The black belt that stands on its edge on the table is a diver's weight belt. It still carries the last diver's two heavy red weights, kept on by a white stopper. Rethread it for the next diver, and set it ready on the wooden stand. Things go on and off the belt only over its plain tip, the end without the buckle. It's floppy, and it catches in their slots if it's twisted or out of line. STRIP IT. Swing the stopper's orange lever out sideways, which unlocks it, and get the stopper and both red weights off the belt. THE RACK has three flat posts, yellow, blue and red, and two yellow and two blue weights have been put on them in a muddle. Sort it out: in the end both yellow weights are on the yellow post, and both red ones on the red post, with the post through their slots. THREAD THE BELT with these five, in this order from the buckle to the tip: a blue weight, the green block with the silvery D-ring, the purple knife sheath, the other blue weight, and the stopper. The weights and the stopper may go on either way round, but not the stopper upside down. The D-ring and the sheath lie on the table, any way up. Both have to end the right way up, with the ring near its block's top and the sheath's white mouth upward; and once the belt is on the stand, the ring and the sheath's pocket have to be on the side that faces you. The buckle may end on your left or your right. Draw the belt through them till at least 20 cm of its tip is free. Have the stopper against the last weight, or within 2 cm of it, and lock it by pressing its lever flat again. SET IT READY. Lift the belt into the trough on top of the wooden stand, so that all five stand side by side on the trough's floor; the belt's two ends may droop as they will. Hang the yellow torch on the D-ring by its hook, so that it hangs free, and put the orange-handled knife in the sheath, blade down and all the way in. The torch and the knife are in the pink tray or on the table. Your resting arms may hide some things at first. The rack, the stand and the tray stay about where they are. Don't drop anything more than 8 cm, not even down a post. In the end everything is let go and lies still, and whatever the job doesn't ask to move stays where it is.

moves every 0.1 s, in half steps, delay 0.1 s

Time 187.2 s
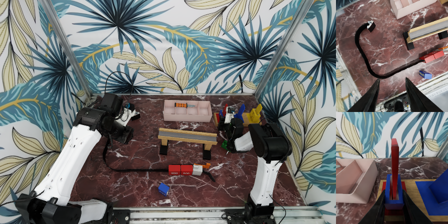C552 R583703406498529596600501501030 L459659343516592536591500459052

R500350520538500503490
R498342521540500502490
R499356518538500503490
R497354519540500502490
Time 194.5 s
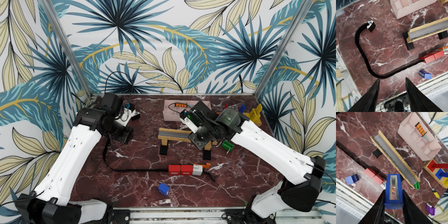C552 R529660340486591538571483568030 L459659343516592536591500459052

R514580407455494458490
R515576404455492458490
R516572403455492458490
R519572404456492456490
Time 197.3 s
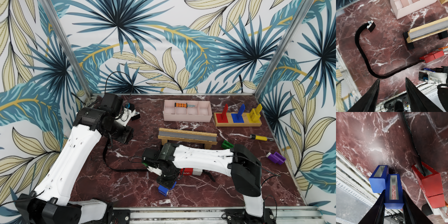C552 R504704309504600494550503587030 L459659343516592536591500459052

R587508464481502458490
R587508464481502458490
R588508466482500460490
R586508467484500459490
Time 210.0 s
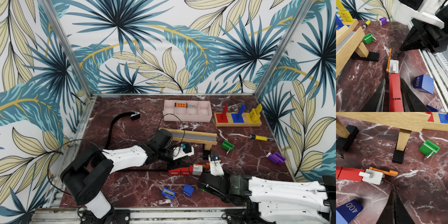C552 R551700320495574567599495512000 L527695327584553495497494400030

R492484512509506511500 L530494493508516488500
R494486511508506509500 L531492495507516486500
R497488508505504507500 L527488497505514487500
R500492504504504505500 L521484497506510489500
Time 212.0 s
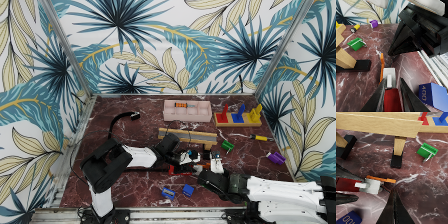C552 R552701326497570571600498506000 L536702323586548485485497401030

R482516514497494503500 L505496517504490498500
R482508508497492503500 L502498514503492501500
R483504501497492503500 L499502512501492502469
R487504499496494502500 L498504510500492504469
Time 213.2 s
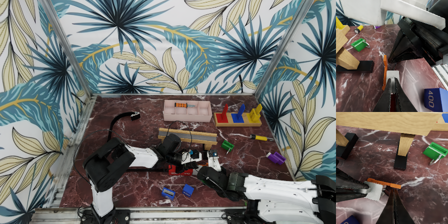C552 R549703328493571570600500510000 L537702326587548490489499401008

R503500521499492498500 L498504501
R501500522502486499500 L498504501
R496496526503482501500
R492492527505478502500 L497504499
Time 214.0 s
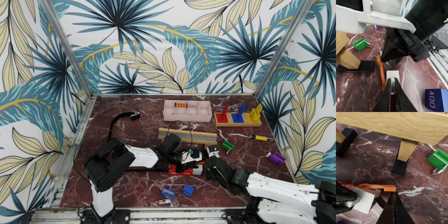C552 R552705334486574566598498522000 L537702326587548491490499401008

R471484533507474506500 L498502496
R470484531507474506500 L498502495
R469484524505478507500 L498502496
R468482523506480508500 L498504496
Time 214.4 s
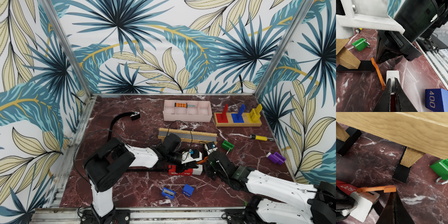C552 R551706337481574564595498531000 L537702326587548490489499401008

R467480523506480508500 L498502496
R467478525508484509500 L498502496
R466474526508484509500 L498502496
R465472529508484509500 L498502496
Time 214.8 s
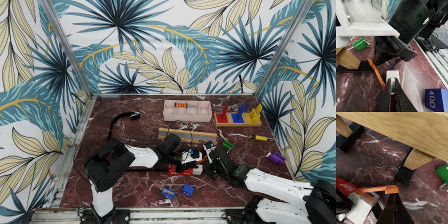C552 R550707338476575561592497539000 L537702326587548490489500401008

R468470527509488511500 L498502496
R469466524509490511500 L498502496
R470464522512494512500
R471464524512496512500
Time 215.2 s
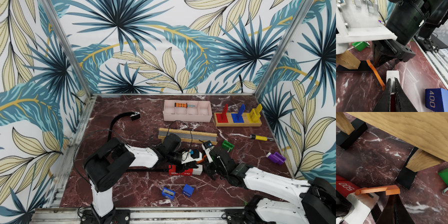C552 R549708339474576559590497543000 L537702326587548490489500401008

R473464523512498512500
R473464523510498513500
R475464522510498513500
R479470518508498509500
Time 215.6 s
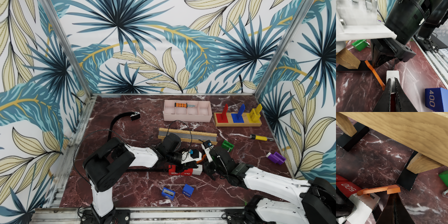C552 R547706340472574561590499544000 L537702326587548490489500401008

R488482512507500506500
R495492504
hold
hold
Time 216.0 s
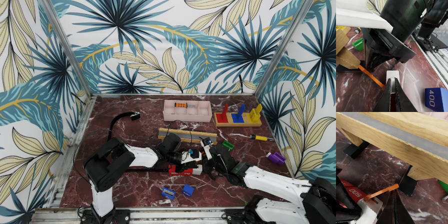C552 R546703342469571563590500544000 L537702326587548490489500401008

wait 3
L499502498500500500528
L499502498500500500528
R504504498 L503498501500500500520
R506510493 L506496508
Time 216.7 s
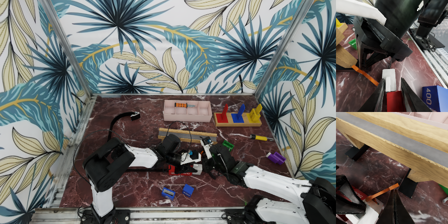C552 R545702343468570564590500544000 L536702325587548488488497401034

R506510493 L507496510
R506510493 L507496510
R506510493 L505494511
R506510493 L505494511
R506510493 L491472510
R507510495 L477450512
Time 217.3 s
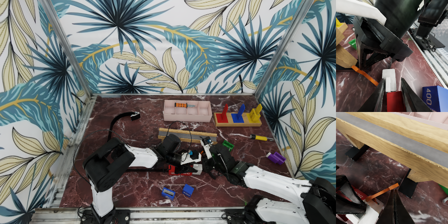C552 R545703343469570564590500544000 L536702325586549488488497401034

R509492485497500497534 L450442511505496502516
R512476477497500499534 L431436511507498501516
R512470477497500499522 L437448510507500501508
R505466482497492497500 L428478499505502507500
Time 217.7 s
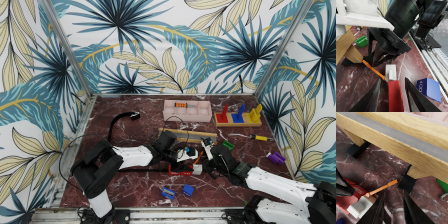C552 R546701340469571563589500545034 L530696327585552491491498400049

R500468485495484493500 L420500487500504511500
R496468482493478490500 L407506486501502513500
R491468480493470488500 L406500489503502512500
R492470482492466486500 L407496488505504511500
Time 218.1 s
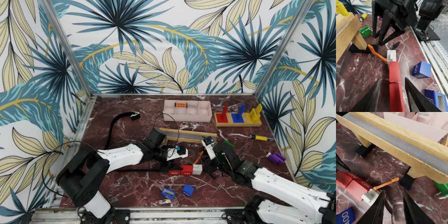C552 R545694338465573559586499552034 L515697327579560494495496400049

R490474483490464487500 L409500488506506513500
R488476479490462487500 L407504486504506514500
R486476478490460487500 L406506485504506514500
R487480475489460485500 L405508483504504514500
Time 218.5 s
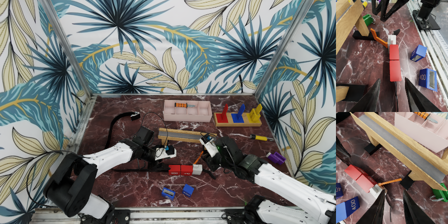C552 R544689337461576552578497563034 L502698328574567495497497400049

R488484477489460485500 L405508483504504514500
R488490477489460485500 L407508482505504515500
R488492477487460486500 L408508484505504515500
R487502475488458488500 L409508483505506515500
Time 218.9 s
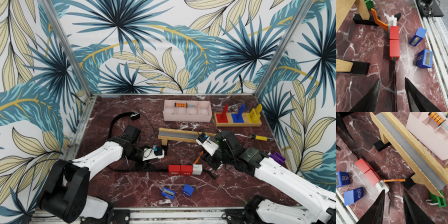C552 R541685335457581540563495577034 L485700327567575498500497400049

R487510475488458488500 L408508484505506515500
R490518476490460487500 L414508483504506514500
R491516480492470491500 L442500486504506509500
R490516483492468492500 L451496489505508507500
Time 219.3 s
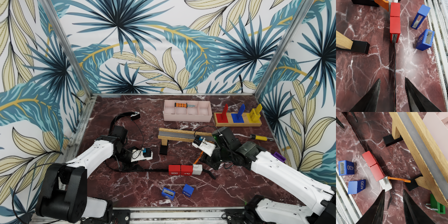C552 R540687332457585529549495587034 L471703326559581498502496400049

R488516483493468494500 L457494493507506506500
R486518484492466492500 L454492500507504506500
R490514487493472494500 L468490501508504503500
R489514485493470494500 L484488503508504499500
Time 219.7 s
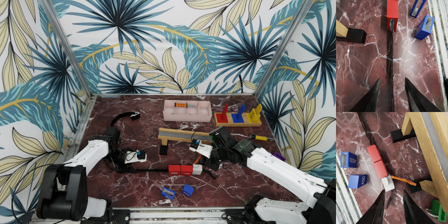C552 R539690330457588521537496593034 L464704325555584497501496400049

R489516485493470494500 L495486504507504497500
R488518483491470495500 L500486504507502495500
R488518483491472495500 L501484506507500495500
R488514483491472495500 L501484508507500495500
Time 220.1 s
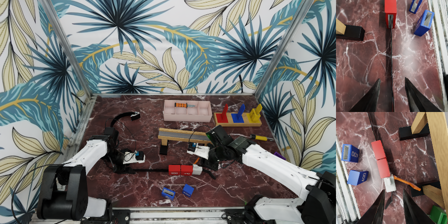C552 R538692329458590514527497596034 L464704325554584496499496400049

R488514483491472495500 L501484508507500495500
R490514483491472495500 L503486507507500495500
R493510484492480497500 L504488505505500496500
R495506485493486499500 L505492502
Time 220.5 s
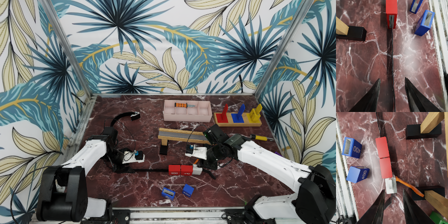C552 R537695329460591508515498599034 L463703325554584499499499400049

R496502486494490501500 L505494502
R494500487494492501500 L505496502
R494502487494494501500 L503498501
R495502489495494502500
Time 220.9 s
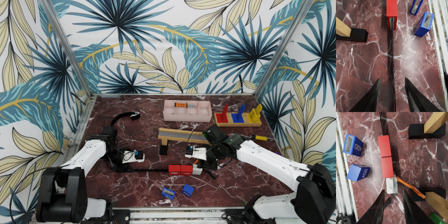C552 R537695328460591507513499599034 L463702326555584499499499400049

R496502491495496502500
R499502492
R500502496
hold
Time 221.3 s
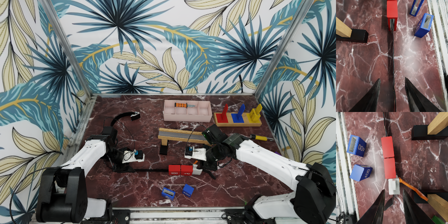C552 R536695327459591504511501599034 L464702326556583499499499400049

hold
hold
hold
R496518502499498498500 L499514498499500492500
R493534503 L499524498499500483500
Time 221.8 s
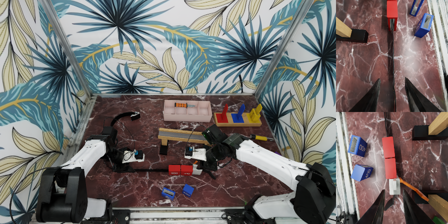C552 R536695327459591503511501599034 L464702326556583499499500400049

R489548505502496499500 L498542496499500478500
R486556504503494501500 L501554493499502478500
R490540502 L504558494502504484500
R491522504 L506556499504504489500
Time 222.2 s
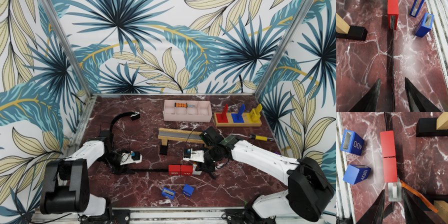C552 R535701327460592501509503600034 L462708325563578498501497400049

R493506503 L505538502507504495500
R496506500 L505522502505502498500
R499506498 L503510503
R500508496 L503510497
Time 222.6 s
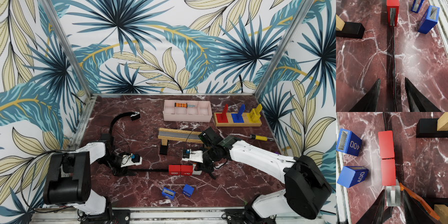C552 R534702328459591502508501600034 L463712326565576499500499400049

R500506496500500500467 L503510492499502498460
R501504497500500500467 L504510489499502498460
R503504497499500498486 L503508492497500499469
R504502498499502498494 L502506495497500499490
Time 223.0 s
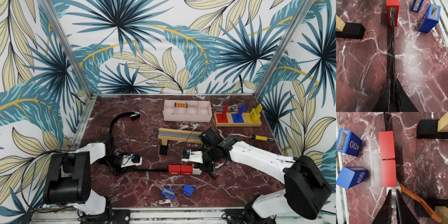C552 R534703328459591503508501600008 L463713326565576499499500400007

R504502498499502498494
R503502497499502498494
R504502498
R516500497
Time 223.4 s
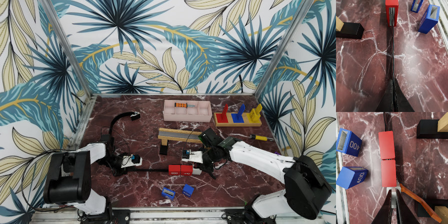C552 R534703328459591503508501600008 L463713325566575499499499400003

R529500496
R541498493
R547498492
R549498492
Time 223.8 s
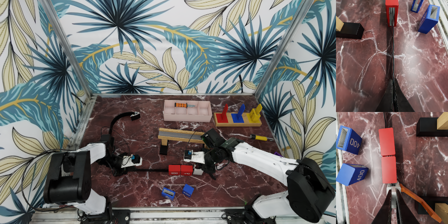C552 R536703327458591503509500600008 L463713325566575499499499400003

R549498492
R550498493
R551498491
R549498492
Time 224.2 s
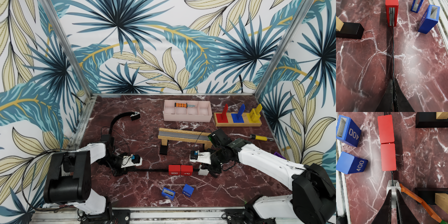C552 R544703327458591504510500600008 L463713325566575499499499400003

R548498490
R548498490
R551498491
R552498490
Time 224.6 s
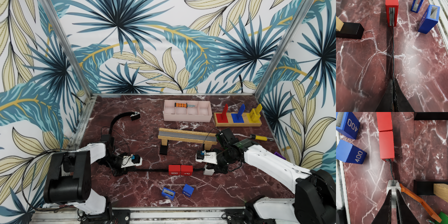C552 R550703327458591504510500599008 L463713325566575499499499400003

R552498490499494498494
R550498489497494499494
R550496489497494499494
R533496490497494499494
